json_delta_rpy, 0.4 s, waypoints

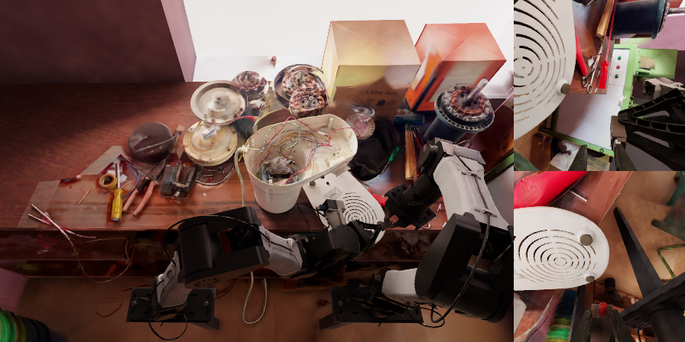R 180 -295 120, -11 19 -98, -85 -53 0, 19. L 159 -250 106, 42 -84 -35, 16 -30 94, 27. Camera -93 20 858, 50 2 -87, 0 -100 -2

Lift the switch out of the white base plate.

{"right": {"position": {"x": 0.5, "y": 2.3, "z": 1.0}, "rotation": {"roll": 1.1, "pitch": -0.2, "yaw": -0.1}, "grip": 0.00}, "left": {"position": {"x": 5.6, "y": -10.4, "z": 12.9}, "rotation": {"roll": -1.5, "pitch": -0.4, "yaw": -0.2}, "grip": 0.28}}
